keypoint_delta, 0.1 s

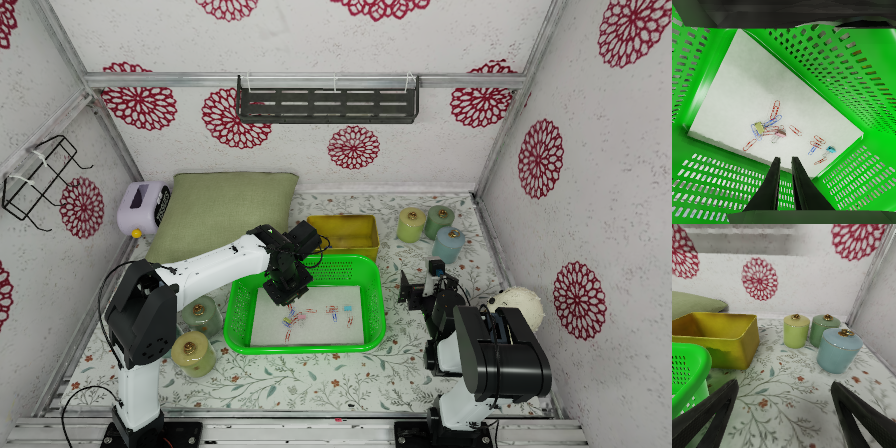R 221 745 495, -8 17 98, 100 0 8, 93. L -98 768 439, 10 99 10, 79 -14 60, 15. Camera 861, 0 75 67, 100 -1 0

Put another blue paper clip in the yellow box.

R500500500 L492541475477506485492499482
